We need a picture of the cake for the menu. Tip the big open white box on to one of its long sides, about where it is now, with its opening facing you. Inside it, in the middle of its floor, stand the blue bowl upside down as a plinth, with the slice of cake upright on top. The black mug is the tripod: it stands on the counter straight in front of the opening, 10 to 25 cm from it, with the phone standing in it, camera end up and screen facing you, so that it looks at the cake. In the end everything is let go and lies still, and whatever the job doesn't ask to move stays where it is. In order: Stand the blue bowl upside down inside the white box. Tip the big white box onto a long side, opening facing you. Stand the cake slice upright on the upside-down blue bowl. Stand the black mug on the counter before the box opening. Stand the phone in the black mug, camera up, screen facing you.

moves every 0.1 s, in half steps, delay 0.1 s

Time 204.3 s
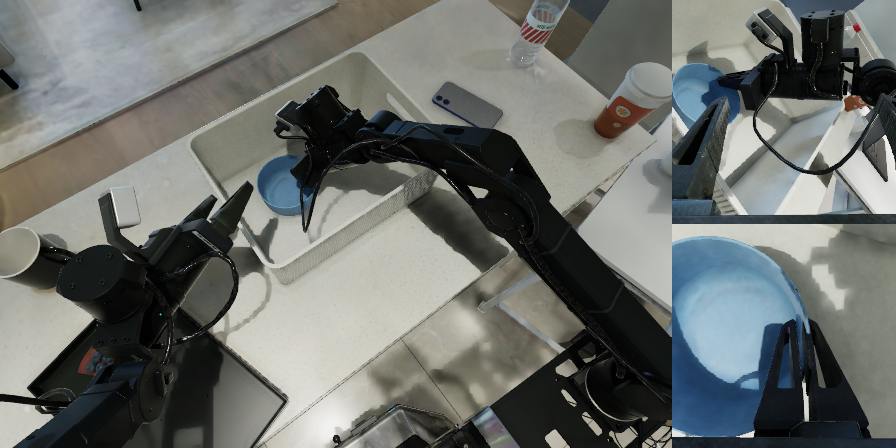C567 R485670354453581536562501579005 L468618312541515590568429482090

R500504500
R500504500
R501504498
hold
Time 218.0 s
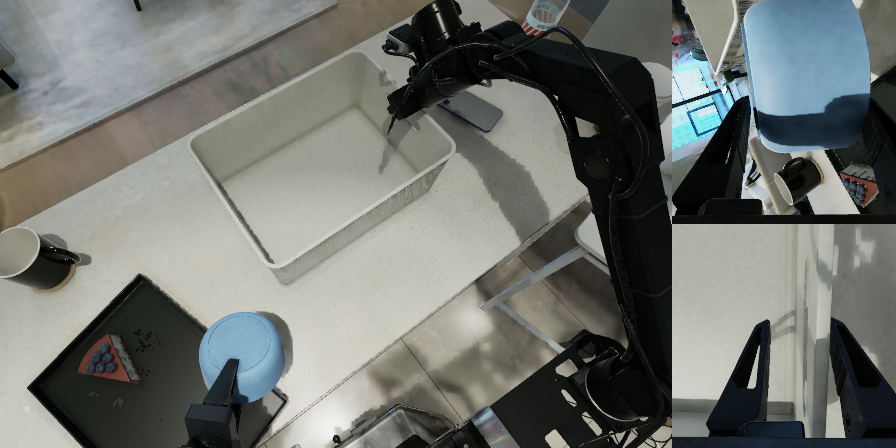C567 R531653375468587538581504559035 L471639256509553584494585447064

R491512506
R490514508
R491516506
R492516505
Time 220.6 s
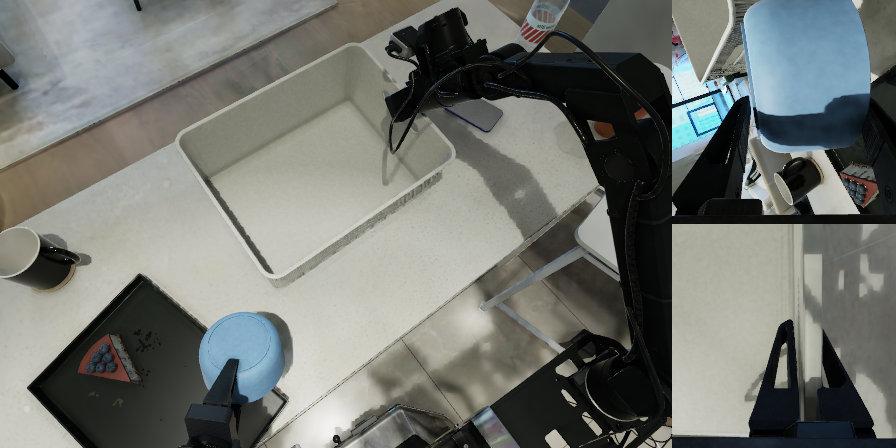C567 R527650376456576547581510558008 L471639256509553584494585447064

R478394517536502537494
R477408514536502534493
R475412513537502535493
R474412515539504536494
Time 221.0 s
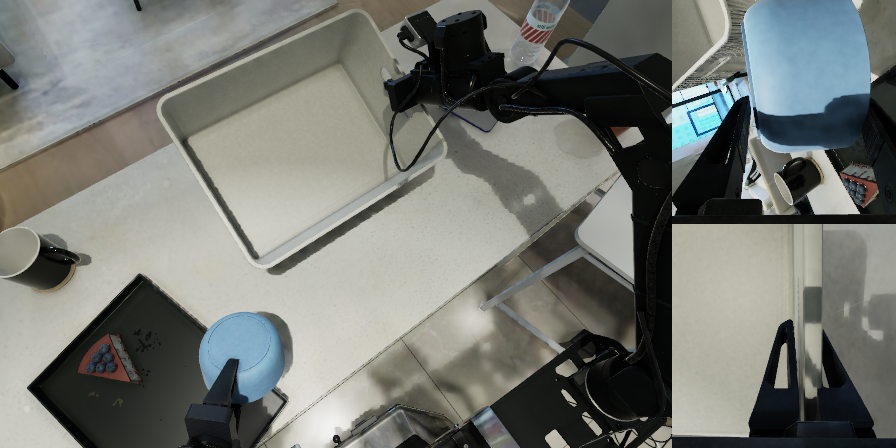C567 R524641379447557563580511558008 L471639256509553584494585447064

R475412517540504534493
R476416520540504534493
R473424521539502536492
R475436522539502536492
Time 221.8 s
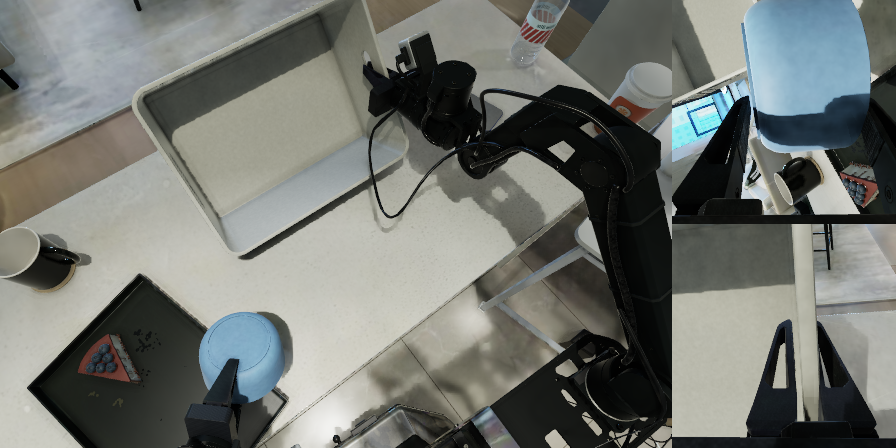C567 R515635384439510579579511560009 L471639256509553584494585447064

R499468516524502515492
R502474513517502511492
R503478511513502506492
R504484509511502505493
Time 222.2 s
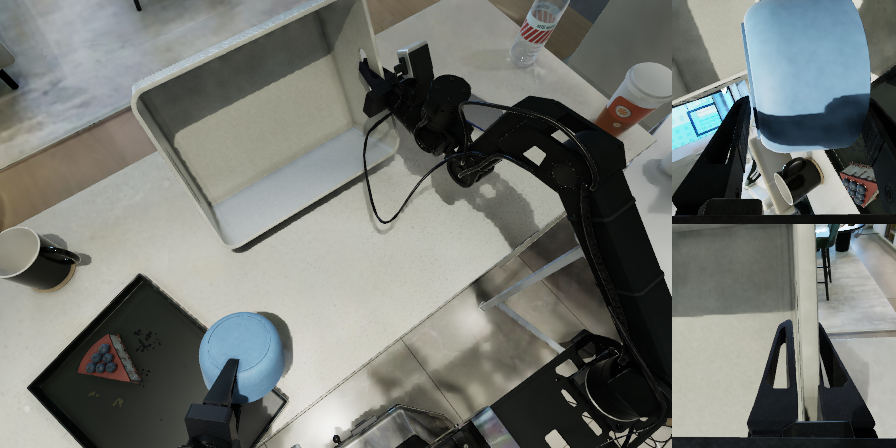C567 R514635386439497579579508561009 L471639256509553584494585447064

R504490509511502502493
R505490510511502502493
R506490509505500503493
R507490507
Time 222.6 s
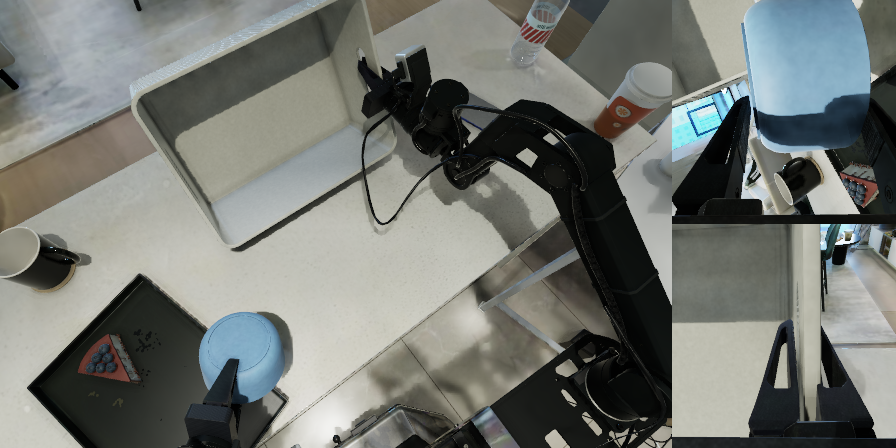C567 R513635386439493579579504561008 L471639256509553584494585447064

R507490507
R507488507
R507490507
R507490507
R506490506
R506490506
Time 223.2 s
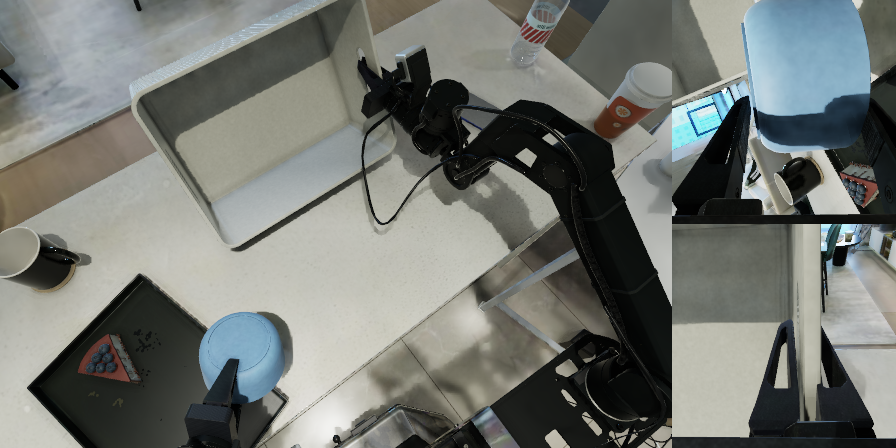C567 R513635386439493579579504561008 L471639256509553584494585447064

R504492505
R505494503
R503494502
R503494502
R503496502
R503496502
R502496501
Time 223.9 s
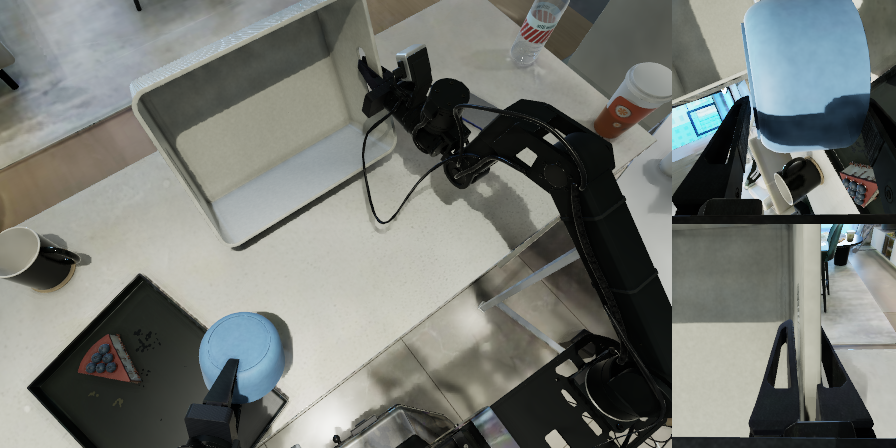C567 R513635387439493579579505562008 L471639256509553584494585447064

hold
R500496500
R500496500
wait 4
R505508491500500496508
R512520481497498489500
R517538468493496481500
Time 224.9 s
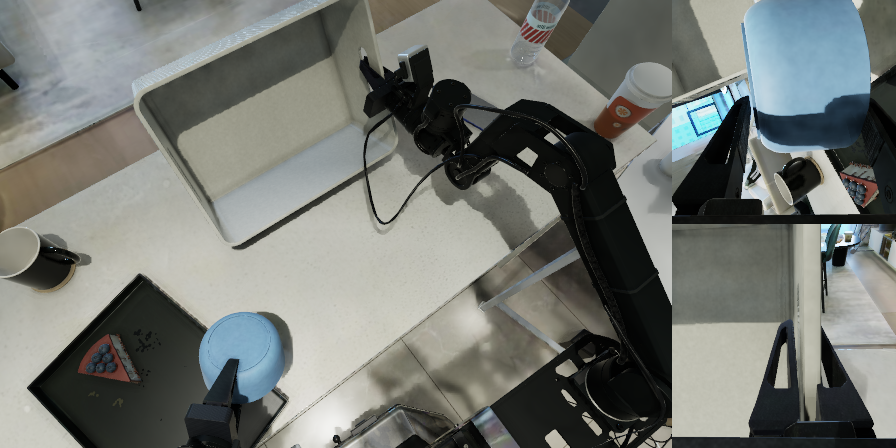C567 R515635386439493579579505561008 L471639256509553584494585447064

R523554460490494475500
R520566456485494474500
R515570457483494478500
R511566462484494481500
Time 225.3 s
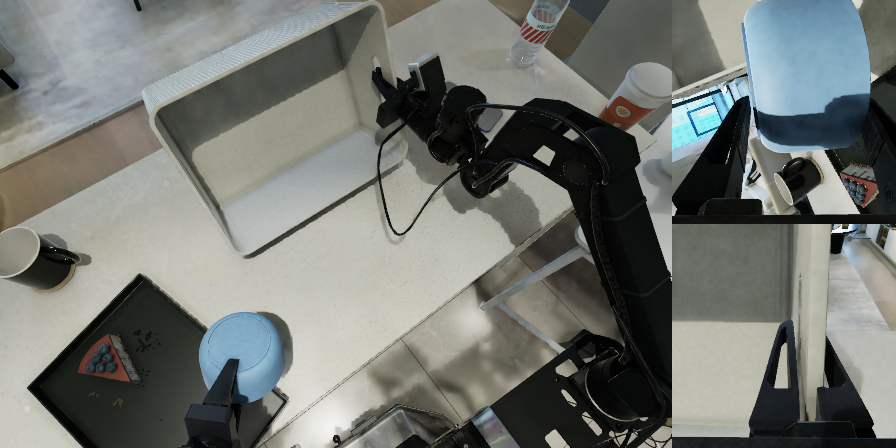C567 R520637381439500580580501561008 L471639256509553584494585447064

R505556473486494484500
R503554476488496485500
R503554476488496485500
R503554476488496485500
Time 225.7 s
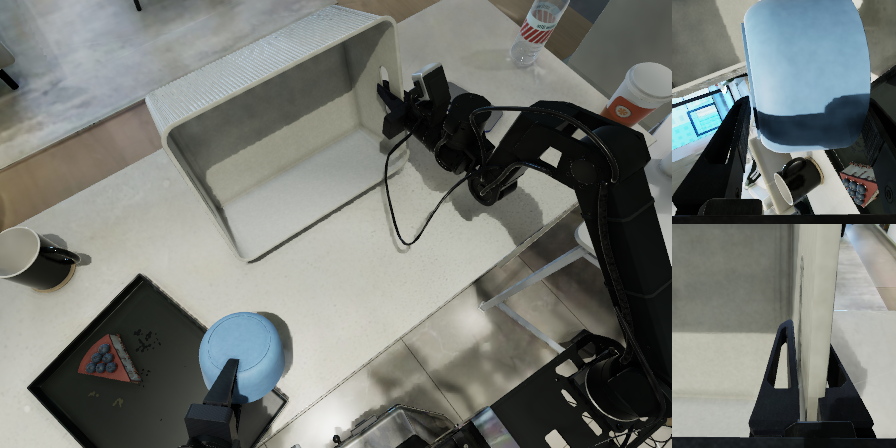C567 R522641378439505579579501561008 L471639256509553584494585447064

R502552478488494485500
R502550478490494486500
R502550478490496486500
R504548479490496486500
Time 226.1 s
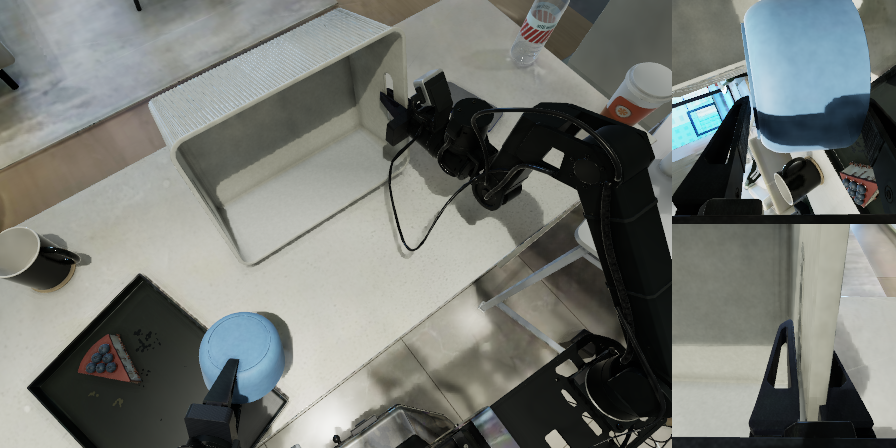C567 R523644376439509579579501561008 L471639256509553584494585447064

R500546481490494486500
R498542485491494488500
R497538486493496489500
R497536486493496489500
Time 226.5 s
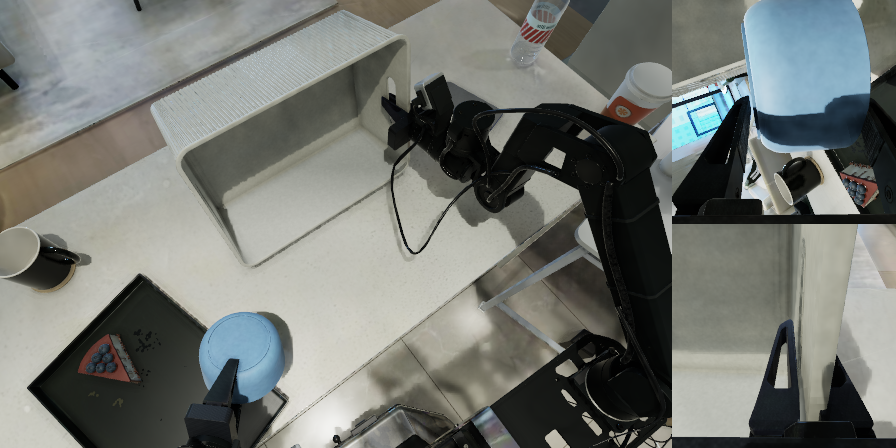C567 R524645375439512579579501561008 L471639256509553584494585447064

R497536486493496489500
R496536488495496490500
R496534488495496490500
R497532489494496491500
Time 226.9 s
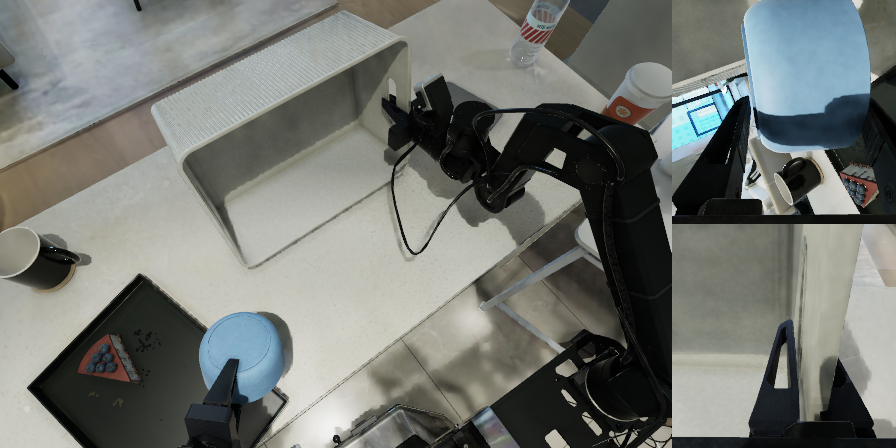C567 R524646375439513578579499561008 L471639256509553584494585447064

R498530492494498494500
R499524494495498497500
R498516496
R499508497
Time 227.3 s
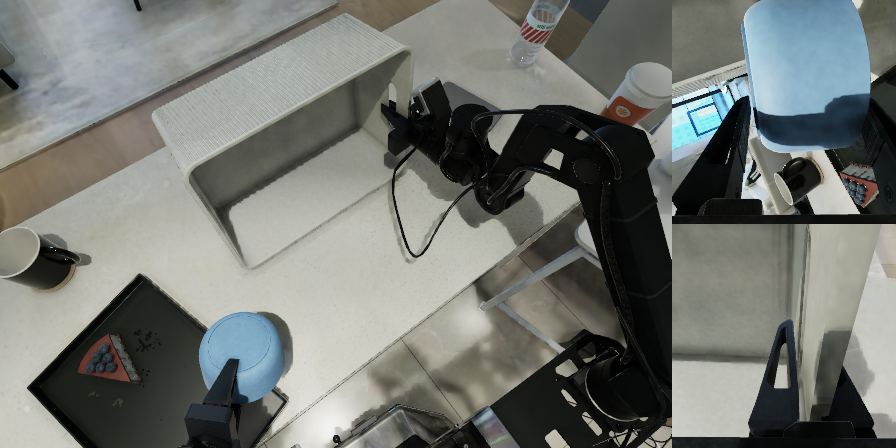C567 R524649374438516577578499563008 L471639256509553584494585447064

hold
hold
hold
R500498500500500500528
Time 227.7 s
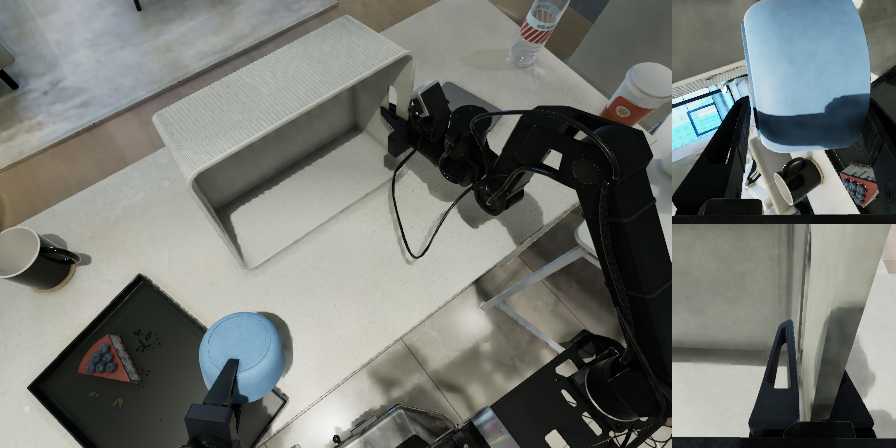C567 R524650373438517577578499563008 L471639256509553584494585447064

R500498500500500500528
R499490502502500501516
R498484503
R498488503
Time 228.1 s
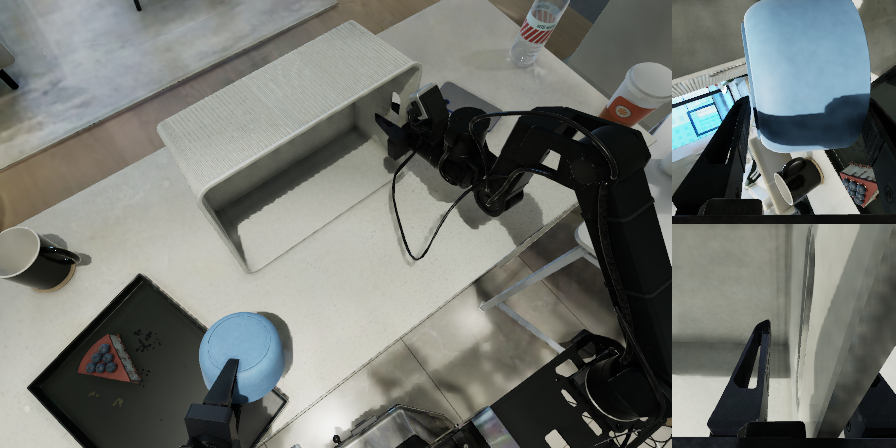C567 R524652373439519577578499563034 L471639256509553584494585447064

R499492502
R499492502
R513488482497500498500 L508506526503500499500
R527484465493500493500 L514514549
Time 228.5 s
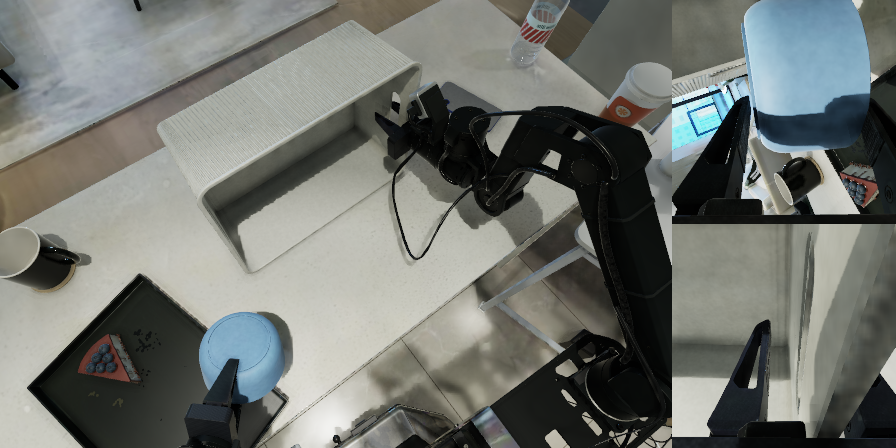C567 R524651373439519577578499563034 L471639257509553584494585447064

R536482449489500491500 L518522565503500499500
R541486445487500490500 L520522571506498499500
R541490445487500490500 L520520571507498500500
R542484455487496490500 L521522569506500499500
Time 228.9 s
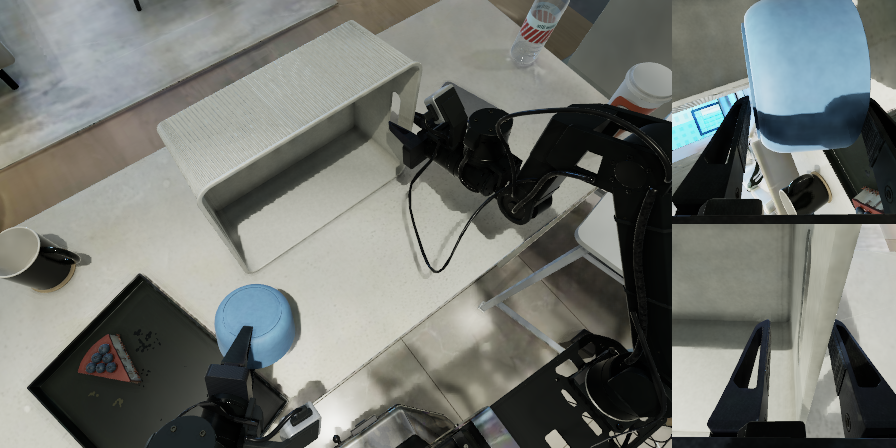C567 R530647363440527575578499563034 L474644268509551586494586449064

R541480464489492488500 L521520572506500499500
R545474474490492489500 L520520571507498500500
R546472479489488491500 L520520571508498498500
R546470483489484491500 L521520572507500497500
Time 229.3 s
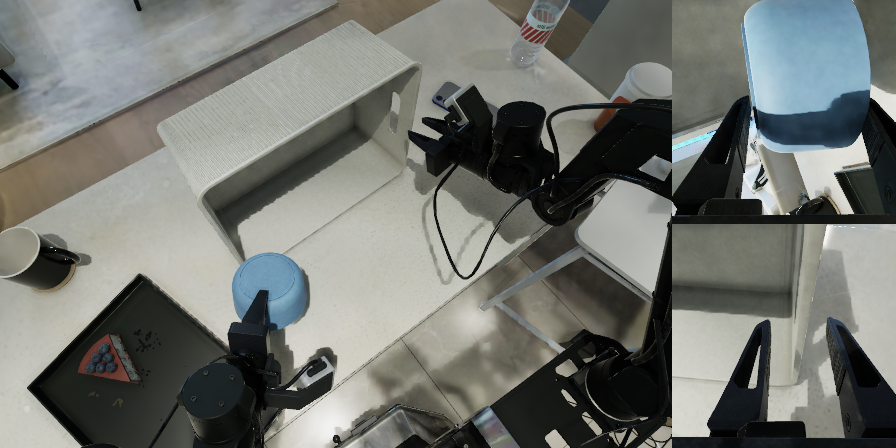C567 R538643356437537569573498568034 L478648282508547588495588453064

R547468489492486490500 L520518571506500499500
R546464491492486490500 L520520571506500499500
R546464491491486492500 L517520572506500499500
R545464492491486492500 L515522571504498500500
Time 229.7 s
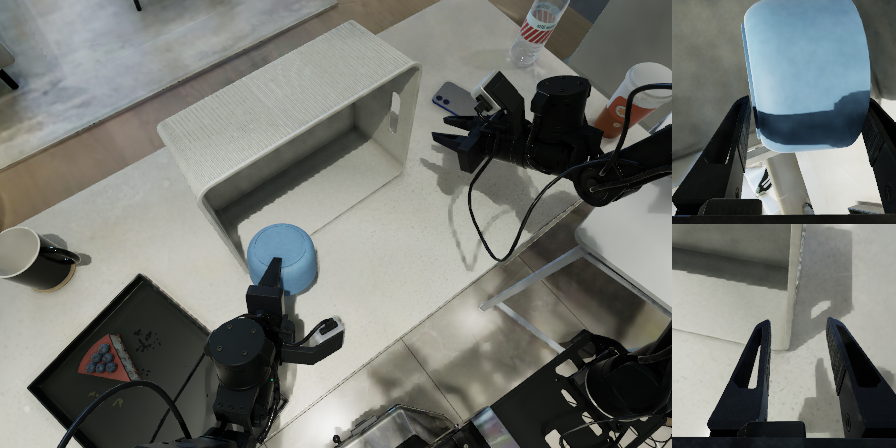C567 R546638352433547557564498577034 L481652295509544590496590457064

R528478496496492495500 L512520571
R512490503 L511520573503500499500
L510518572506500499500
L505520571
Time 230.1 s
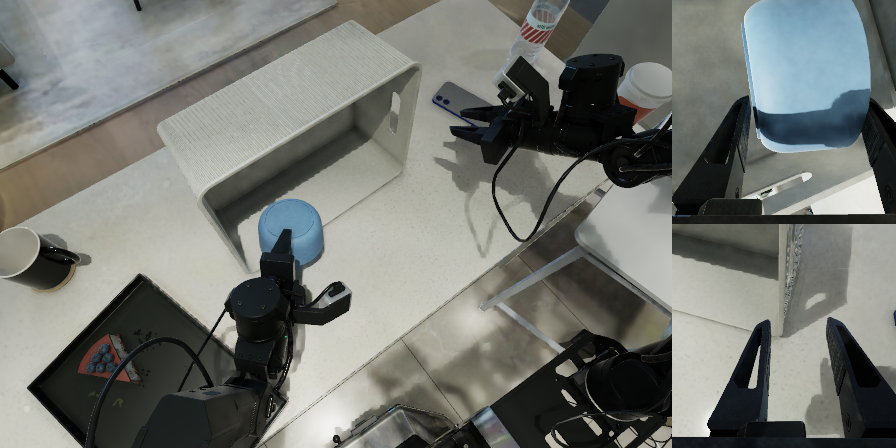C567 R551633352431550553560498580034 L484656309508542590496591458064

L503522570
L498518567
L498510546
L498506537
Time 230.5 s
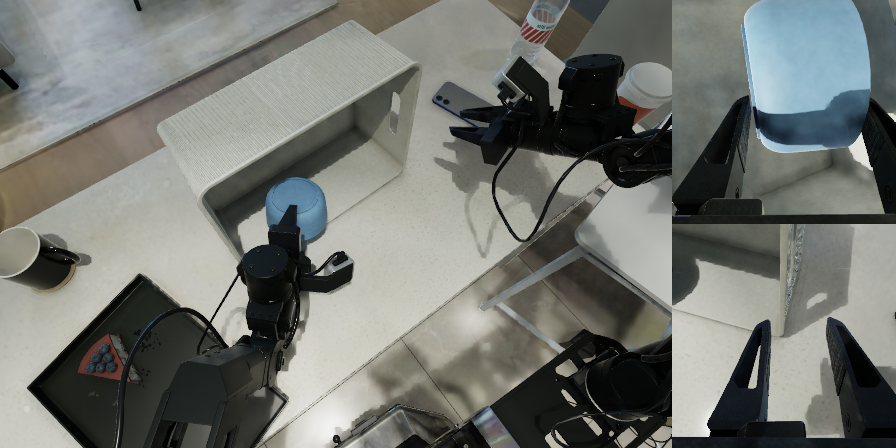C567 R550633352431550553560498580034 L485661321508542591496591459064

L498506537
L497504536
L497506528
L498506522
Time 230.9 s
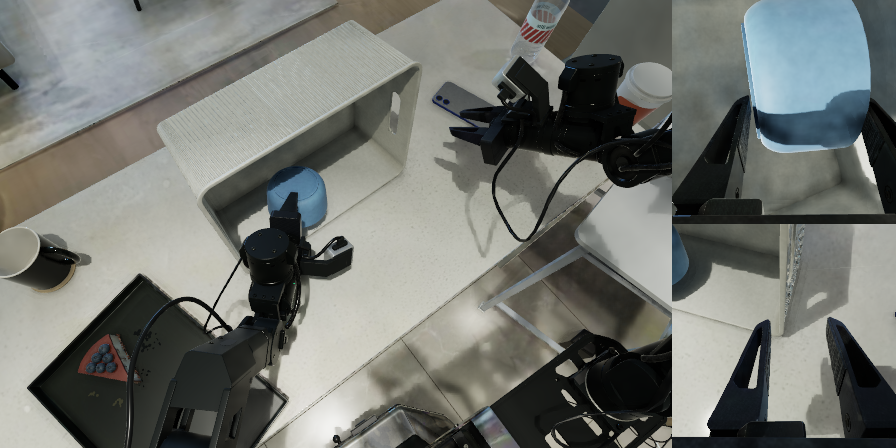C567 R550634352431550553560498580034 L485662328508541591496591459064

L497504520
L498502518
L497500517
L497500517
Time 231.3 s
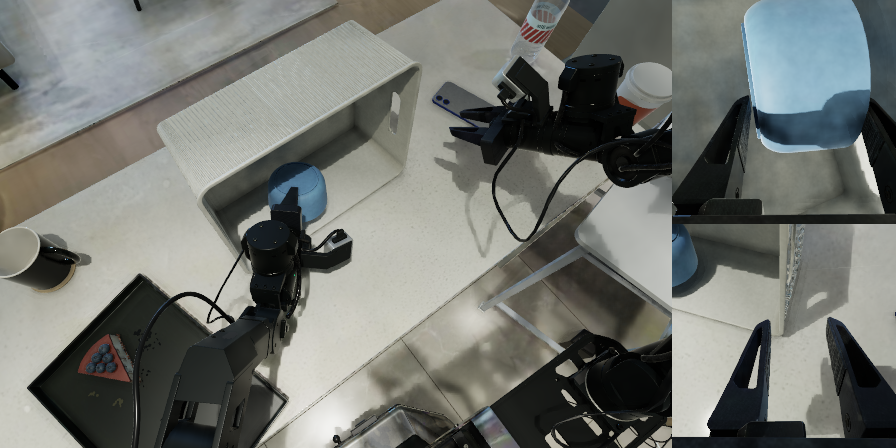C567 R551634352431550553560498580034 L485664331508541591496591459064

L497502517
L496500510
L500498504
hold
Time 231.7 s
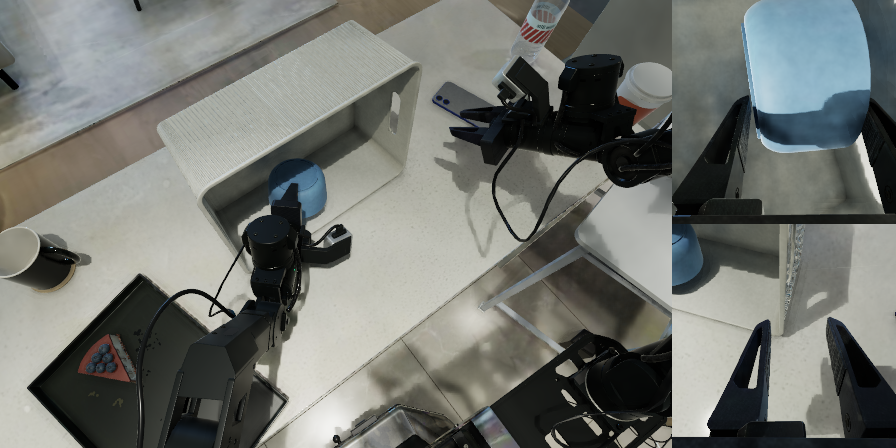C567 R551634352431550553560498580034 L484665333508541591496591459064

L498496503
L499496502
L499496502
hold
